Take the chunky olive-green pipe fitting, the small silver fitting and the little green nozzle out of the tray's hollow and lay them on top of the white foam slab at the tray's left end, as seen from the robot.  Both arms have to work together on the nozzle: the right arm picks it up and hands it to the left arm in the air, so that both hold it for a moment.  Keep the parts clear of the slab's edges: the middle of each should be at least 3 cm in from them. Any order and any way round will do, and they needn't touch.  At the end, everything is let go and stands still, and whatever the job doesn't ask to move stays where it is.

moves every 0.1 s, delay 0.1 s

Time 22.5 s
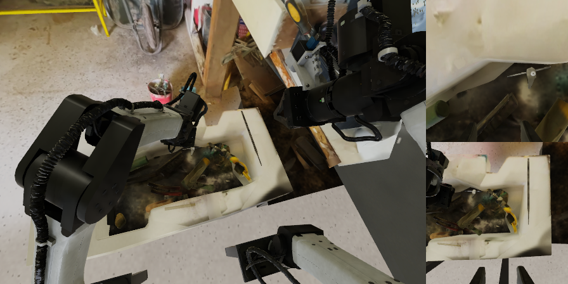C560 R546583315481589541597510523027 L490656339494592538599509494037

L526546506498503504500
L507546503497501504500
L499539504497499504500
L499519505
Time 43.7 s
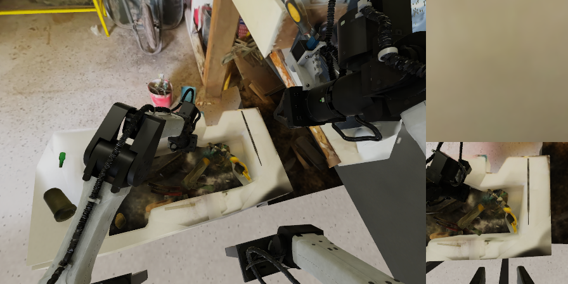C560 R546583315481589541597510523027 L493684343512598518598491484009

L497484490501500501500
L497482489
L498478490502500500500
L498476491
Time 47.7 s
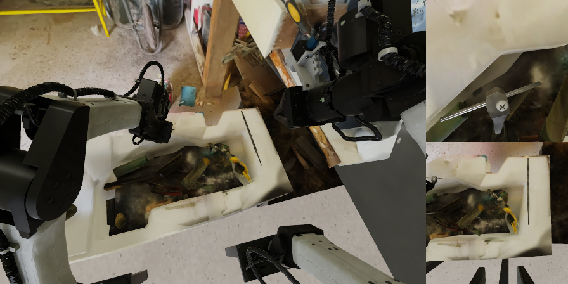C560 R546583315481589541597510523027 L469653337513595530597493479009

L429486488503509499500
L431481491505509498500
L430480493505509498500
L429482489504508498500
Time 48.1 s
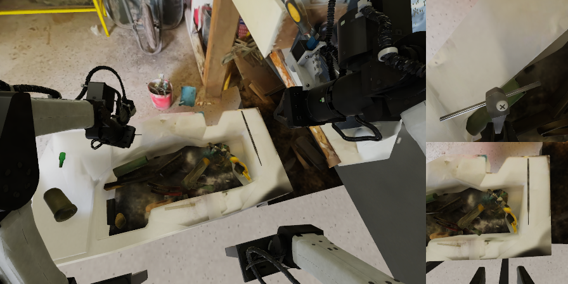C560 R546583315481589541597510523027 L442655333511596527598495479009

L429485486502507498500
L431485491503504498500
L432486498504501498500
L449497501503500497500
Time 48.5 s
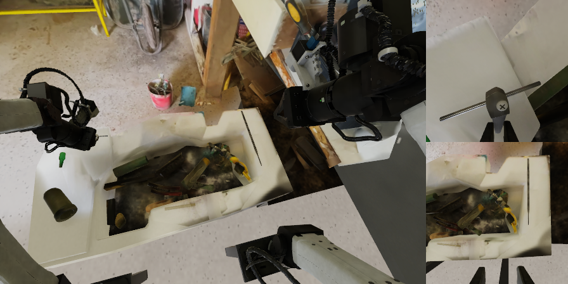C560 R546583315481589541597510523027 L415653329508595529598497482009

L465510499500500495500
L489522496496502493500
L501526497495504492500
L507521499497504492500
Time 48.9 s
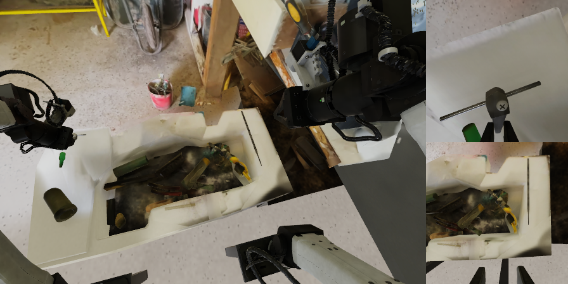C560 R546583315481589541597510523027 L401658329506596529599497488009

L507514500498504493500
L507508501499504494500
L506505503500504494500
L506505501500503494500
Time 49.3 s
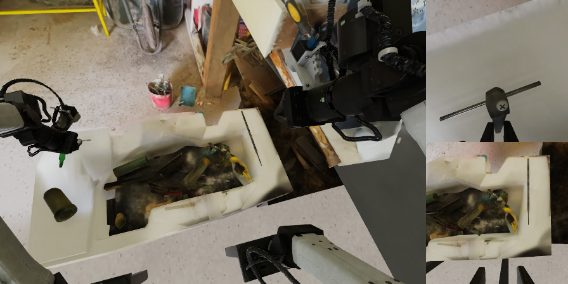C560 R546583315481589541597510523027 L401664329509596525599495487009

L507505500500503494500
L507502499500503494500
L507499501501503495500
L507498501501503495518
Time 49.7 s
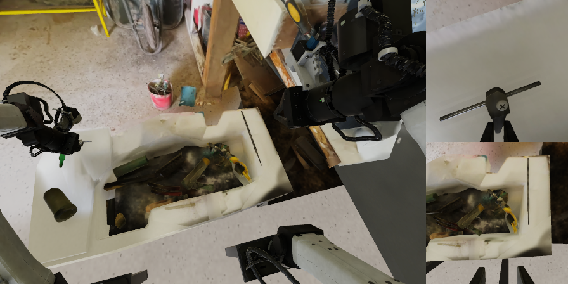C560 R546583315481589541597510523027 L401666329509597524599494487009

L507498500501503495518
L506498500501503495511
L506498500501503495500
L506498500501503495500
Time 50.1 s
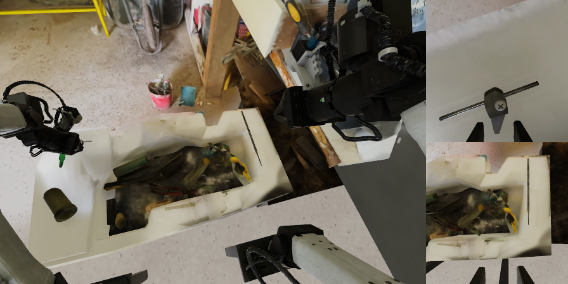C560 R546583315481589541597510523027 L402666329510596525599493486026

L505499499500502496500
L503499498
L501500498
L499500498
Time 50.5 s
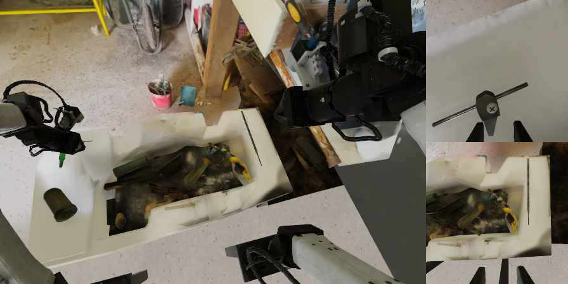C560 R546583315481589541597510523027 L403666329515596525598489483026

hold
L498500499
L498500500
hold
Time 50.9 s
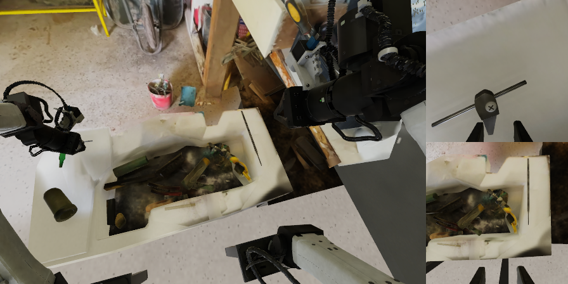C560 R546583315481589541597510523027 L403666329515596525598489483026

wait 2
L499490500502500502500
L498480501504500503500
L499462500507500504500
L499445500509500506500
L497429504513500508500
L496424507515500508500
L498437503512500507500
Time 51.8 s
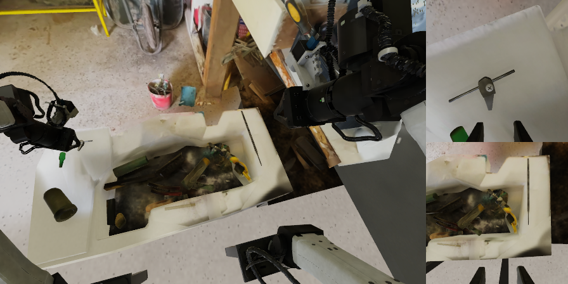C560 R546583315481589541597510523027 L403653329512594531598493483026

L500453500509500506500
L501472497505500503500
L502484496503500502500
L502488496
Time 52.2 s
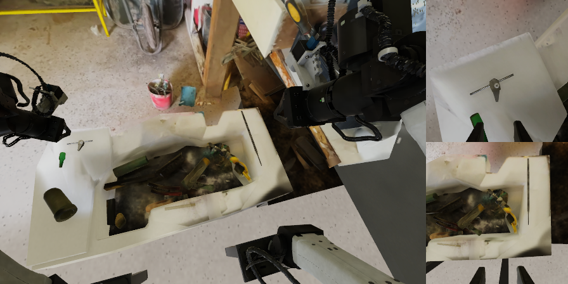C560 R546583315481589541597510523027 L403641330508592539598499483026

L501488497
L501487498503500502500
L500487498503500502500
L500487500503500502500
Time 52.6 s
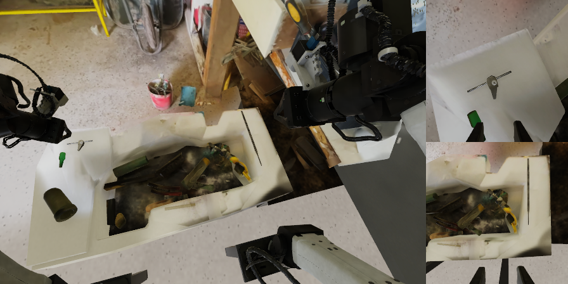C560 R546583315481589541597510523027 L403641329508592538598498483026

L499490502503500502500
L499495502
hold
L499502501
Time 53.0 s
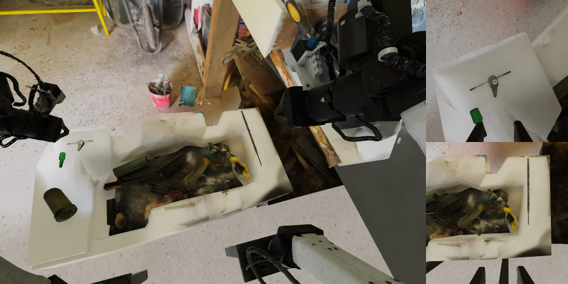C560 R546583315481589541597510523027 L403638329507591540598500483026

L499501502
L499501502
L498500502
hold
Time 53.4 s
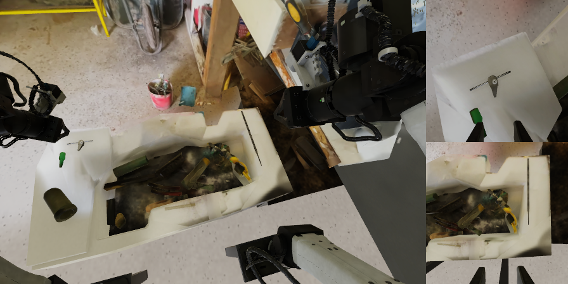C560 R546583315481589541597510523027 L403638329507591540598500483026

hold
hold
hold
hold
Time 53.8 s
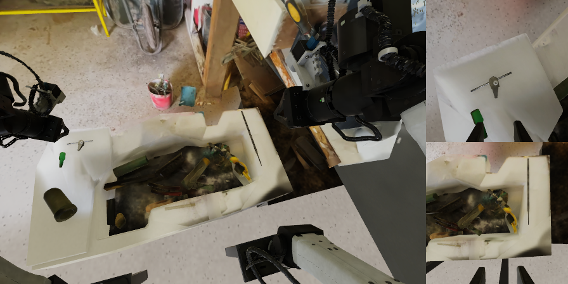C560 R546583315481589541597510523027 L403638329507591541598501483026

hold
hold
hold
hold
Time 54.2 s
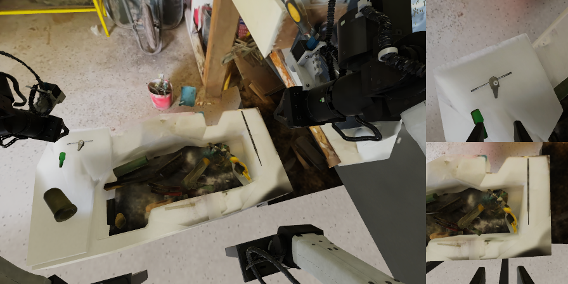C560 R546583315481589541597510523027 L403638329507591541598501482026

hold
hold
hold
hold
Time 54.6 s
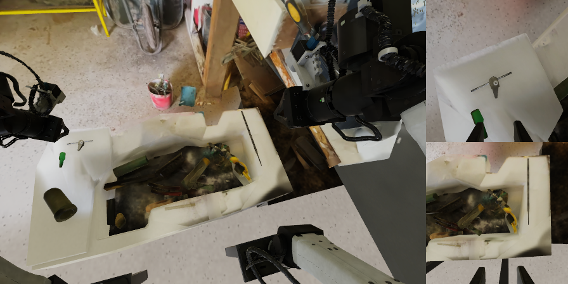C560 R546583315481589541597510523027 L403638329507591541598501482026

hold
hold
hold
hold
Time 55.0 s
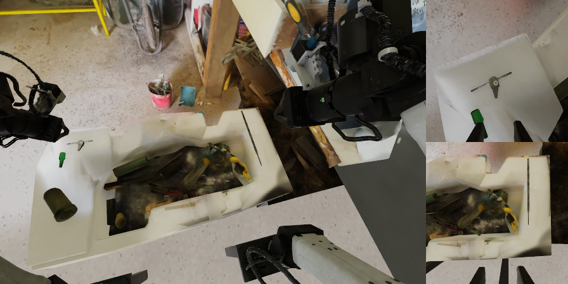C560 R546583315481589541597510523027 L403638329507591541598501482026

done
